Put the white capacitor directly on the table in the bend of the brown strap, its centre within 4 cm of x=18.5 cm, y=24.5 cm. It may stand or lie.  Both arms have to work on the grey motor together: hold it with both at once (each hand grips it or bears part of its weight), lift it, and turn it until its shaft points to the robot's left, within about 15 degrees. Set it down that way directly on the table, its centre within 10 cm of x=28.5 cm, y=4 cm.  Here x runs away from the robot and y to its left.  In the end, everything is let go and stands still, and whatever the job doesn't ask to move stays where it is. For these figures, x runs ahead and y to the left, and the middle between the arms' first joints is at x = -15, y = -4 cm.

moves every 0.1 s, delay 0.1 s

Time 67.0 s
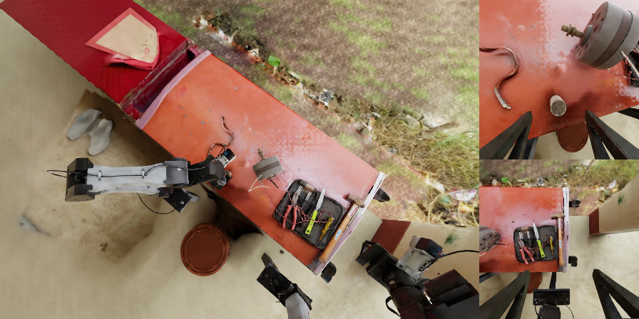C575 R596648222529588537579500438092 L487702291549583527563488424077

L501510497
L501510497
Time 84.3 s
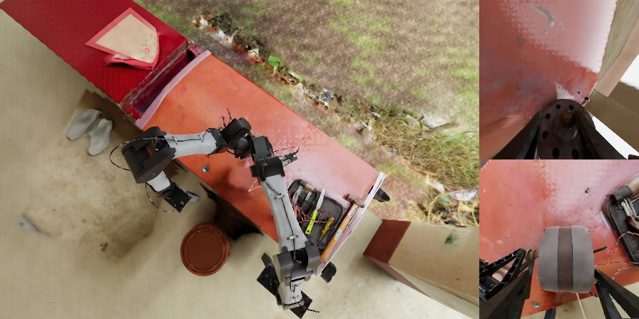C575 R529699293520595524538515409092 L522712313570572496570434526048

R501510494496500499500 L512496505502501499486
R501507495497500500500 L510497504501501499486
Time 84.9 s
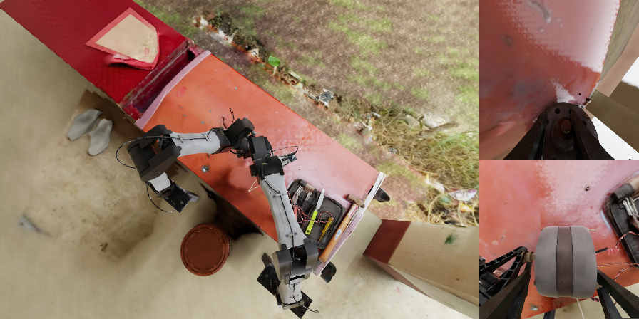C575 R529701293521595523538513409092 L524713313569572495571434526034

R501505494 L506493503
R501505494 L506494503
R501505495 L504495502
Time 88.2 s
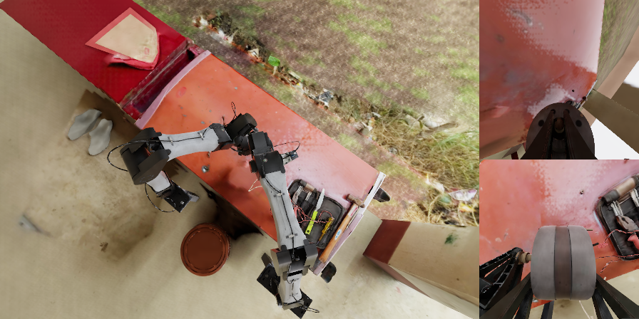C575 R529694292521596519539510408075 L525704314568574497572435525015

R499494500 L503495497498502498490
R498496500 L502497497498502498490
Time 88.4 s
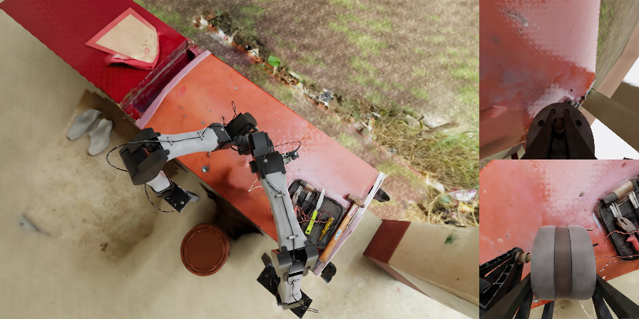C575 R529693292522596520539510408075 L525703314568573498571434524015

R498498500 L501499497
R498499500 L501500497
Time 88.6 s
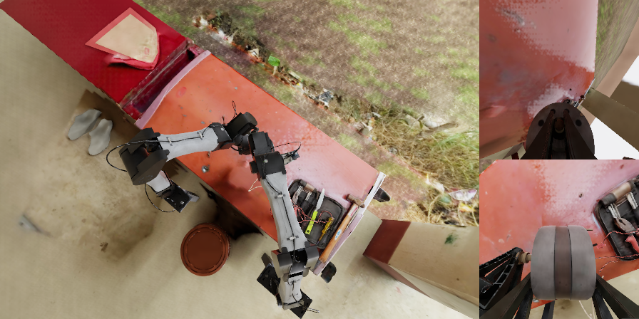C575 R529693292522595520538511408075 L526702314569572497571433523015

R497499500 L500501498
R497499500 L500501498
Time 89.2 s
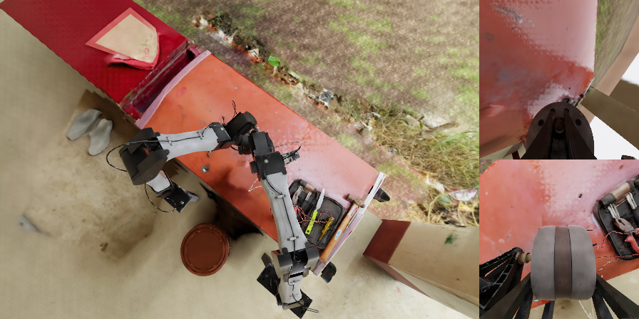C575 R529692292522595520538511408075 L526702314570572496570433523015

R498500500 L500502498
L500502498
L500502499
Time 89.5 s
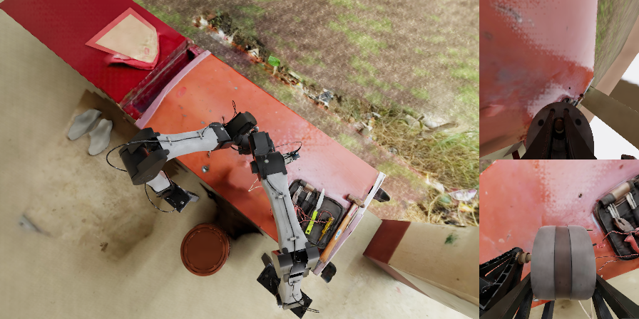C575 R529692292521596520538511408075 L526702314570572496570433523015

L500502499
L500502499
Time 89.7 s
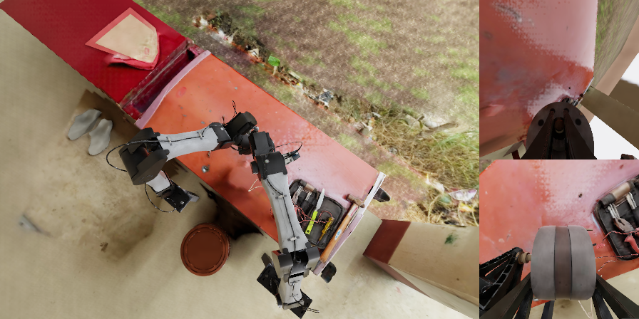C575 R529692292521596520539511408075 L526702314570571496570433524015

R501498505501496498490 L499499504501495499490
R503495510502492496490 L499495509501491497490
R506493516503486494490 L497493515503485495490
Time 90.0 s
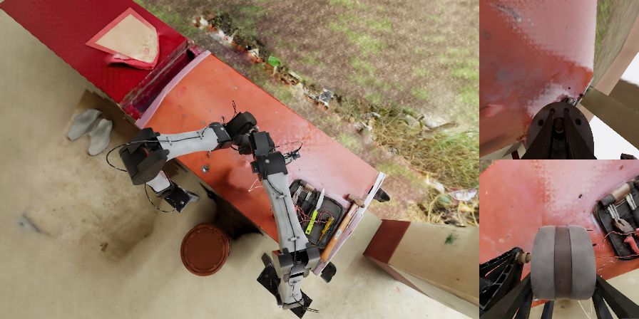C575 R530692292522595521540511409075 L526701314571571496569432524015

R506493521504482493490 L494493519504480495490
R506496525504478492490 L491496523504476495490
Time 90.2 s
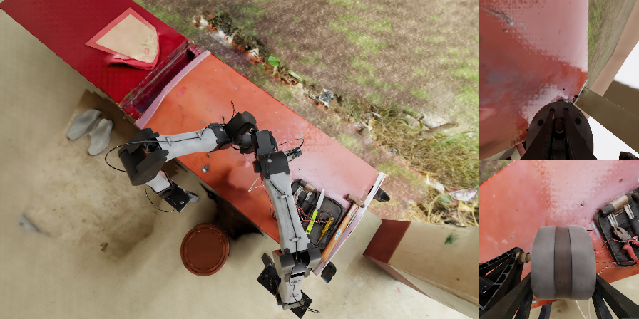C575 R532690294523594524545511412075 L527700316574567501564428527015

R507498528504476491490 L491499526503474494490
R508506529503476490490 L491507526503473494490
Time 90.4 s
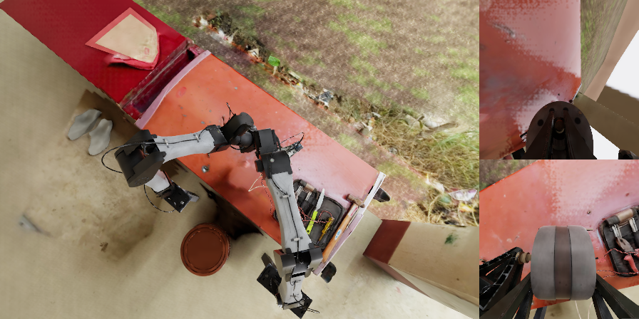C575 R534689298524593529554512417075 L527698319577563510558424530015

R507513529502476489490 L491516525501473495490
R504524525500479491490 L489528521499475498490
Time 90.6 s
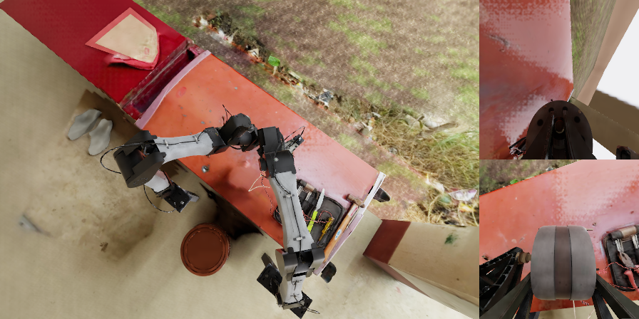C575 R536688302524591535564512424075 L528696323580557520549419533015

R500535520498483492490 L487539517497477501490
R498543513496488494490 L488548511495481503490
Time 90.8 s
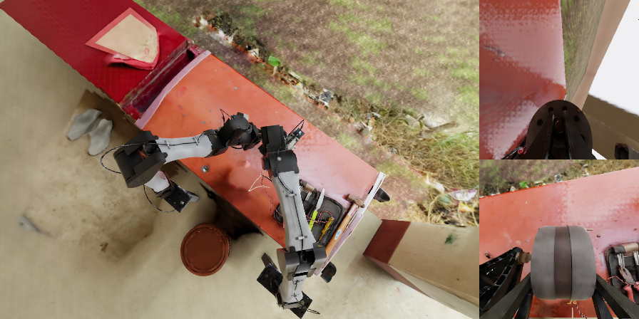C575 R538688307524588540572512432075 L528696327581551529541415534015

R498547508495491495490 L489552507494484505490
R495546505495493497490 L488550505494487506490
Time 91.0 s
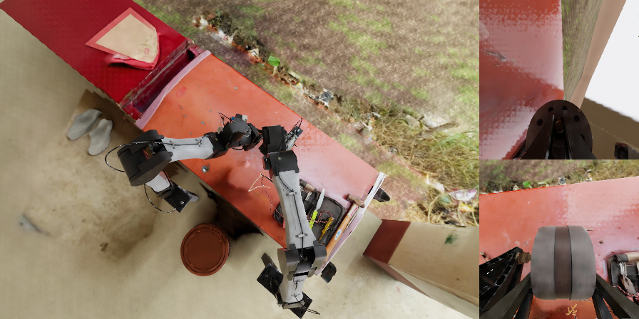C575 R539690308524588542576510435075 L528699328580549533537414536015

R494543504496495497490 L487547505494489507490
R493538502496496497490 L487541504494490506490
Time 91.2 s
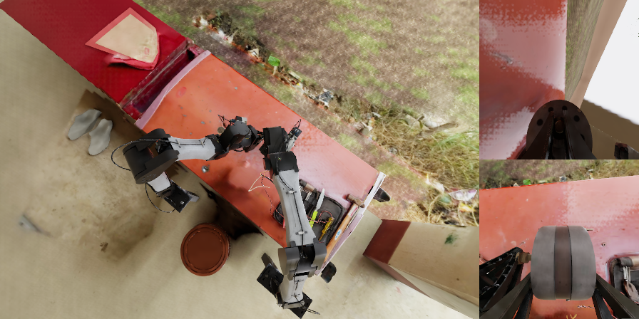C575 R540694309523588542577510437075 L528703328580549535537415537015

R493534502496497497490 L487538504495491506490
R493530502496497497490 L487533504495491506490
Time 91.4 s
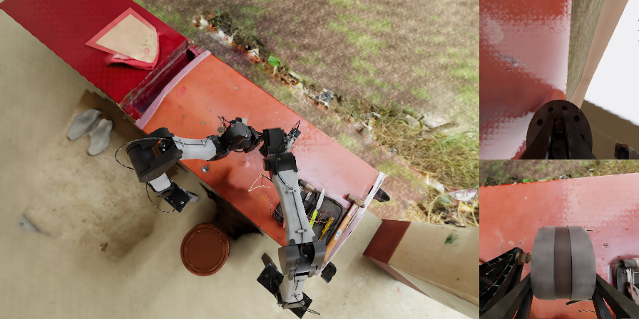C575 R540696309523588542577510437075 L528705328579550535537415538015

R493527502497497498490 L487530504495491506490
R492527502497497498490 L487530504496491506490
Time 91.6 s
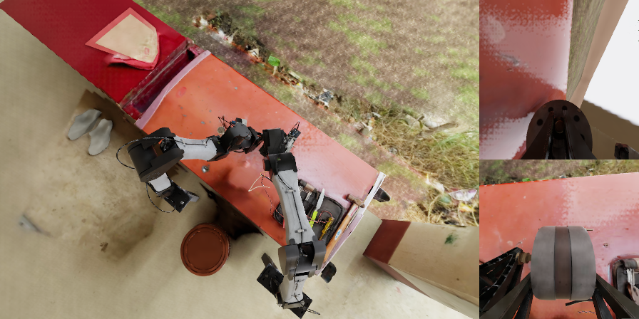C575 R540697309523588542577509437075 L528705328580550535536415538015

R492526502496497498490 L487529504496491506490
R492524502496497498519 L487527504496491506536
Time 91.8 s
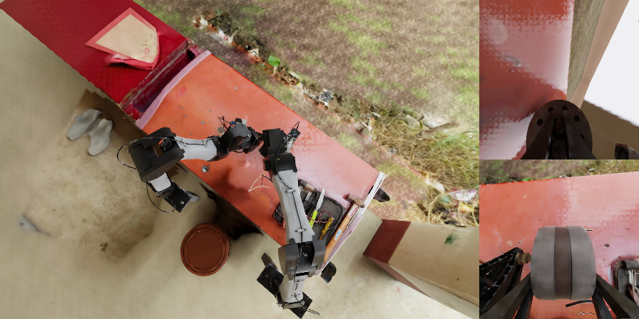C575 R540697309523588542577509437075 L528706328579550535537415538015

R492524502497497498519 L488527504496491506536
R493522502497498498516 L487528504497492507524
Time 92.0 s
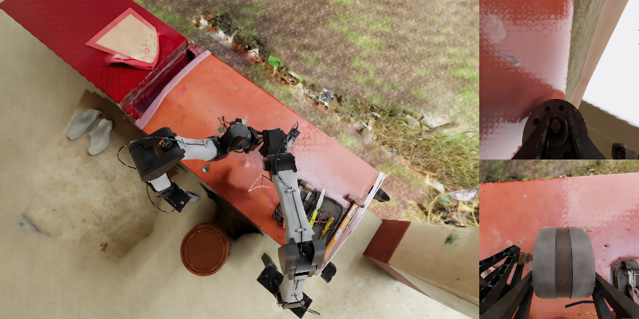C575 R540697310524587543578509439084 L528706328579549536534415540038

R495526495494500500500 L489524501498496507500
R503527493493502500500 L489520500500497507500
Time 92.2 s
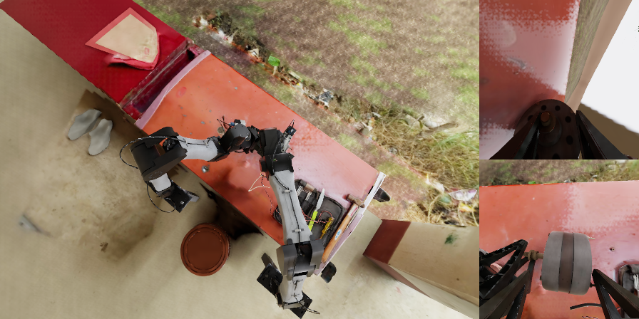C575 R536696311523586546581510442092 L528707329578550537533416543050

R507526494493503500500 L489520499500498507500
R506517494495503501500 L482514495501499506500
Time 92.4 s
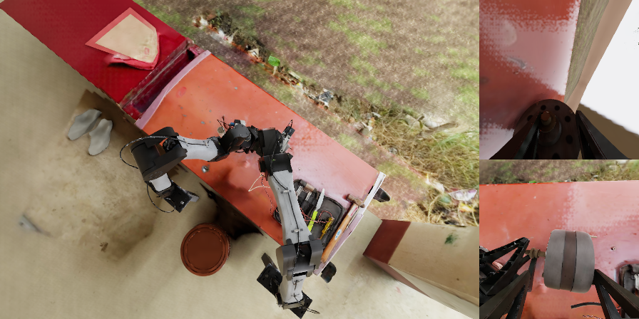C575 R536697311523586546581509442092 L528708329578550538532416544050

R505506495498503501500 L476505492501499504500
R504488497502503502500 L472483488503500499500
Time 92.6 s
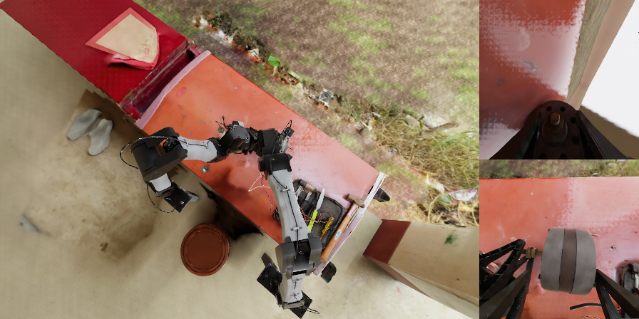C575 R536699310523587544581508442092 L525711328576553538535418545050

R504476497505502502500 L473456489507500492500
R508464492507503502500 L478436491510500487500
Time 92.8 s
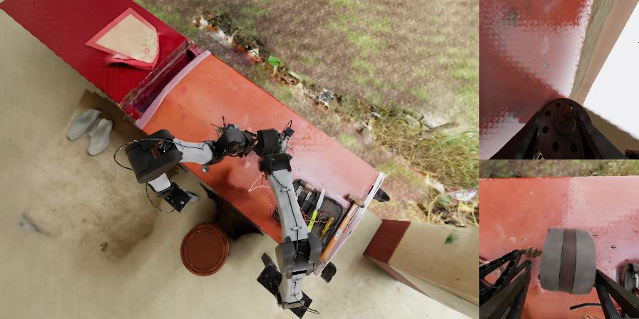C575 R536699310523587543581508442092 L520709325576552539534417545050

R511453488509503502500 L481431492511500485500
R517450481509504502500 L484441488510502486500
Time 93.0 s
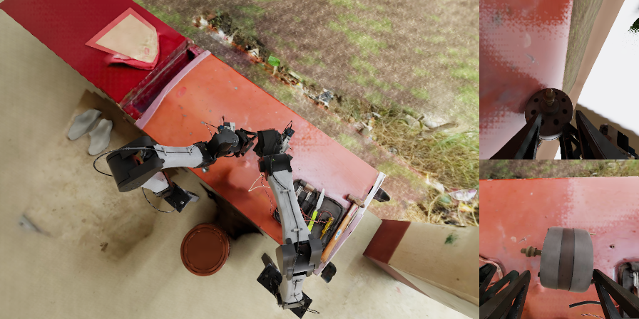C575 R536696309523587545581509442092 L517698324580543541526412540050

R521456476507505502500 L487455484508503489500
R521467475505505502500 L490469482506504493500
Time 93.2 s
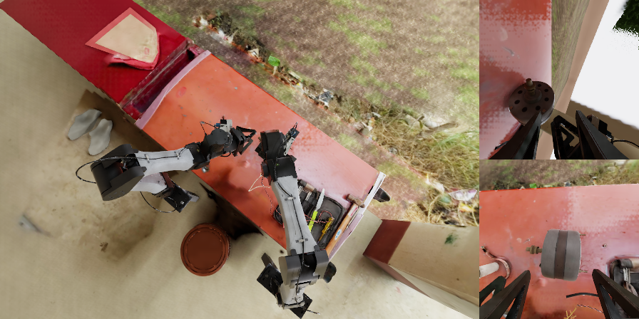C575 R538689307523585548580512441092 L515687322584533543518408536050

R515479481503504502500 L493480487505503496500
R512486483502504501500 L492487486504503497500
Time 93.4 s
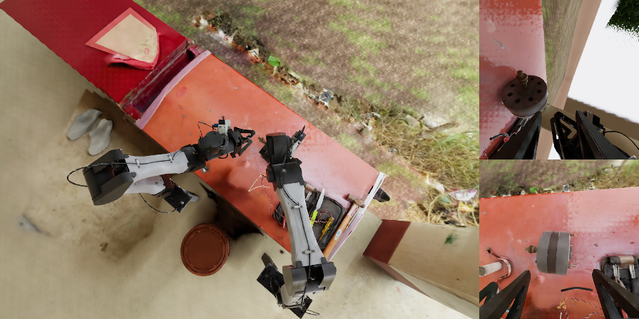C575 R541685304524584549579513440092 L514682320586527542514406533050

R511489484502503501500 L491494484503504498500
R511489484502503501500 L492494483503504498500
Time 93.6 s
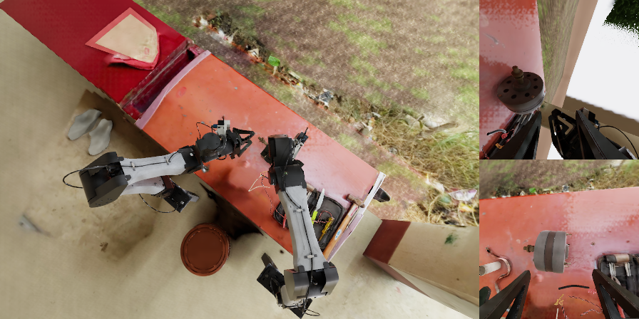C575 R542685302524584548578513439092 L513680317587525541512406531050

R512485486503504501500 L493492485503504498500
R510484489503503501500 L494493487503504498500
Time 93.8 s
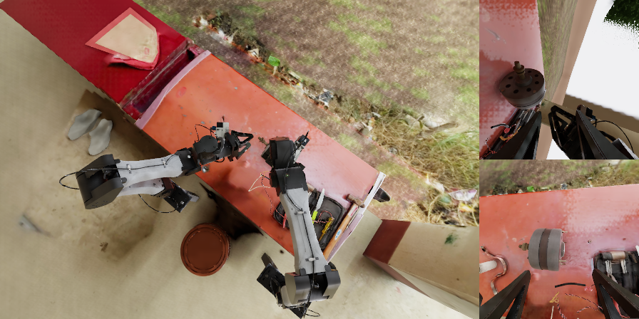C575 R543685300524585547578512439092 L513679315588524540512406531050

R509486490503503501500 L494494489503503499500
R509488489503503501500 L495497489503503499500
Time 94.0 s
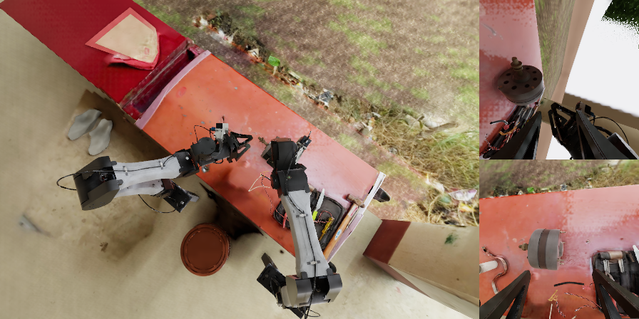C575 R544684299525584548578512438092 L512678313589522539510405530050

R509489489502503501500 L495496490503503499500
R509488490503503501500 L495497491503502500500
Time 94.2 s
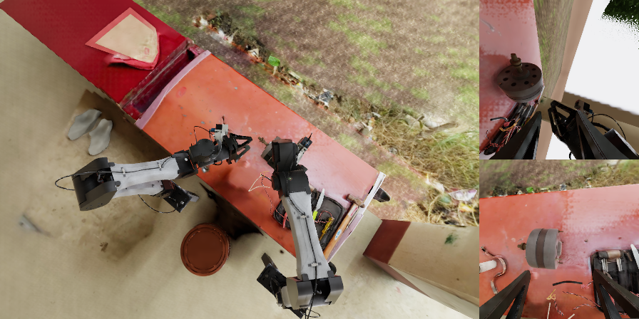C575 R545684297525585547577512438092 L512677311590521538510405529050

R508487491503503501500 L495496492503502500500
R507488492503503501500 L496498495
